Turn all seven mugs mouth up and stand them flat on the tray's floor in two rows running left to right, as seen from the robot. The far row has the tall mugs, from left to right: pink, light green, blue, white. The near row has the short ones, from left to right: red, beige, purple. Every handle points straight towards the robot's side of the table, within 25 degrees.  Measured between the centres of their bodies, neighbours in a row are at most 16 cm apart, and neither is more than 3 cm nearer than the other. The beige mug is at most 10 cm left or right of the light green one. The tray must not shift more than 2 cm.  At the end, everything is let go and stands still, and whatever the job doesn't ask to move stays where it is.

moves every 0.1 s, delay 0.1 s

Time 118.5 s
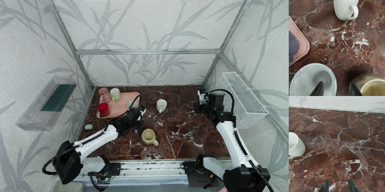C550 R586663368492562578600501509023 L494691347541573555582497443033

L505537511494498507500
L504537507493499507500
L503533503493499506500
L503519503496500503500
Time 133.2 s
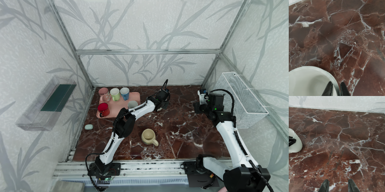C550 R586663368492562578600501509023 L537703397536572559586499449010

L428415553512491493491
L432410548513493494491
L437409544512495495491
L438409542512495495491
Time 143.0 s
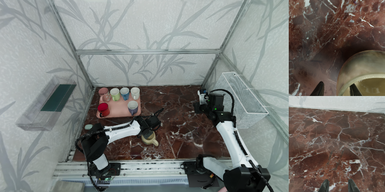C550 R586663368492562578600501509023 L498708337503593538564527428024

L500501499500500500486
L502501499500500499494
L506489502502500496494
L511476505504500494494
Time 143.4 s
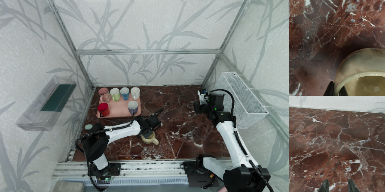C550 R586663368492562578600501509023 L498708337502592538564528428006

L503463508504502494494
L495450512504504494494
L471444523505512494494
L449443533506519495494
L432449538507526498494
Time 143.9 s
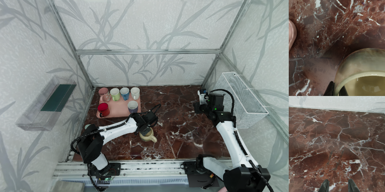C550 R586663368492562578600501509023 L489698344507592539563526427006

L426460535506532502494
L441470533504535504494
L457474535503536503494
L478472540504534501494
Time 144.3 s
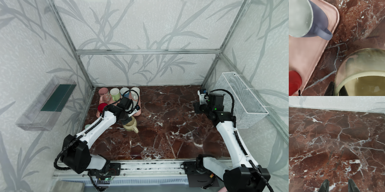C550 R586663368492562578600501509023 L463692355508592539551530419007

L492469549506531498494
L496470553506528497494
L495471552506525497494
L491472551505523498494
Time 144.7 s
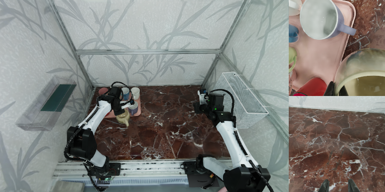C550 R586663368492562578600501509023 L454687374515592535529530409007

L490472549505522498494
L490472548504521497494
L489473546503520497494
L490478540501519497494
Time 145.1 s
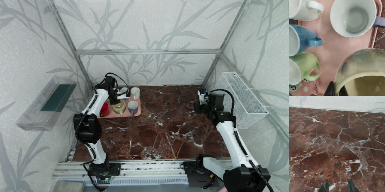C550 R586663368492562578600501509023 L446683393518592534515532406007

L492483533499519497494
L498505516497516497494
L503526502496513496494
L508539489495509496494
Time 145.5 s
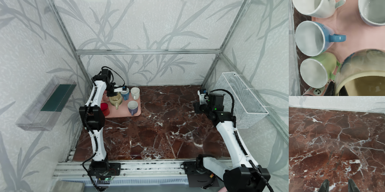C550 R586663368492562578600501509023 L441685404521593532505531405007

L510542491497507495494
L510518500503505495494
L509495508508504495494
L509480511509504495494
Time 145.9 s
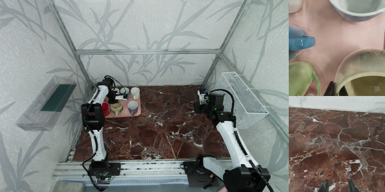C550 R586663368492562578600501509023 L441702399521596520501521402007

L509479508508504495494
L509480503505503495494
L509480502505503495494
L508481501504503495494
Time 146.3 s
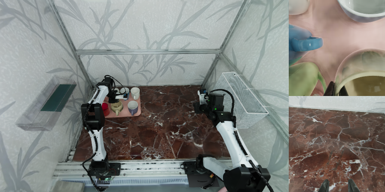C550 R586663368492562578600501509023 L442702401523595523501523403007

L506482501504502497494
L503483501504501498494
L501485501504500499494
L501490501
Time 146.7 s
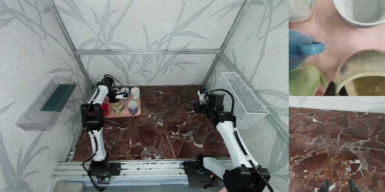C550 R586663368492562578600501509023 L443699401526593525499526403007

L500497501
L499503501
L499504501
L499504501
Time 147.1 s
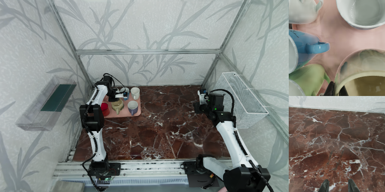C550 R586663368492562578600501509023 L444696401527592527499528404006

L499504501
L499504501
L499504501
L499504501
L499504501
L499504501
L500512499499501500494
L500520497499503500494
L500530496499504500494
L501537493499505500494
L501532494499504500494
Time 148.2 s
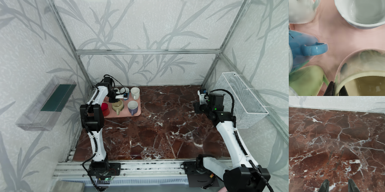C550 R586663368492562578600501509023 L444701401527593527498528404007

L501525498500503500494
L501514500
L501511500
L501511496
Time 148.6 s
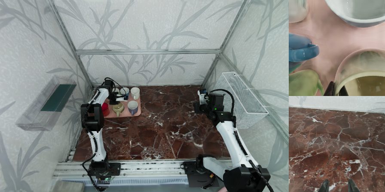C550 R586663368492562578600501509023 L443705401527592527497529404007

L501511494
L501511493497502500494
L501512493497502500494
L501510493497502500494
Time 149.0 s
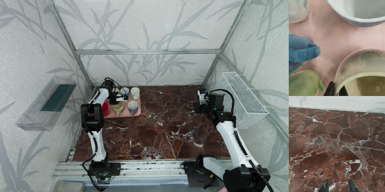C550 R586663368492562578600501509023 L443706401527592528496530405006

L501507496
L501504498499501499518
L501504499499500499518
L501491499499500499515
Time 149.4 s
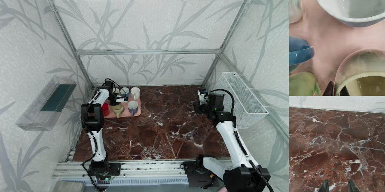C550 R586663368492562578600501509023 L444707400528592526495529404022

L499479498
L497466494500491497500
L496458491502482492500
L495456483503468485500
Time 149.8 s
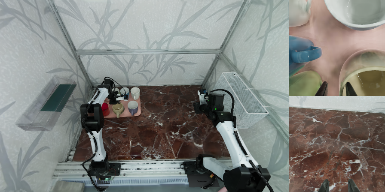C550 R586663368492562578600501509023 L444702400530591528500529404023

L495452480506457480500
L495453483508450476510
L495454489509447474510
L494455494510445472506
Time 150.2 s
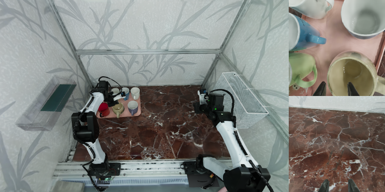C550 R586663368492562578600501509023 L444692390532585542538529412030

L492455495510444472500
L490455494510443472500
L488454494510442473500
L488457494510445475500
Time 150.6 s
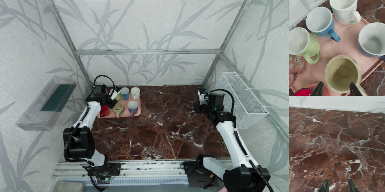C550 R586663368492562578600501509023 L444681384526574562582517445033

L487461494509448477500
L486474498507461484500
L486485501505474491500
L487493503504483496500
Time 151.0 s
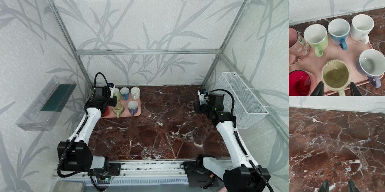C550 R586663368492562578600501509023 L445671382513566574598500482033

L490495503503489499500
L492494503504492501500
L493493503504494501500
L495494502504495502500
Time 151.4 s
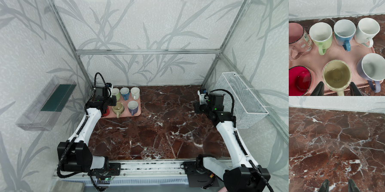C550 R586663368492562578600501509023 L444671382508565575600497492033

L497494501503497501500
L499495501
L499497501
hold
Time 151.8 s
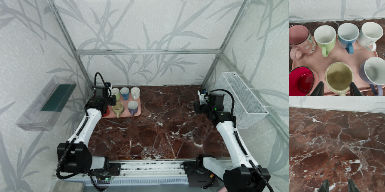C550 R586663368492562578600501509023 L443670383505563577600498495033

hold
hold
hold
hold
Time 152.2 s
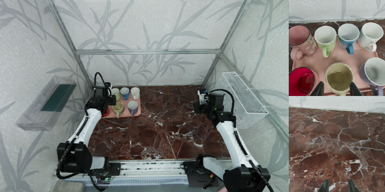C550 R586663368492562578600501509023 L443670383505563577600498495033

hold
hold
hold
hold
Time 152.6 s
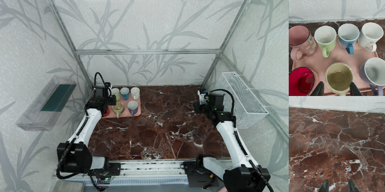C550 R586663368492562578600501509023 L443670383505563577600498495033

hold
hold
hold
hold
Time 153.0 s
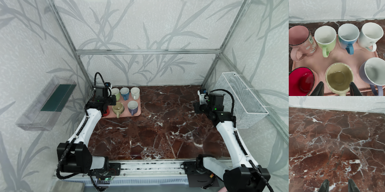C550 R586663368492562578600501509023 L443670383505563577600498495033

done
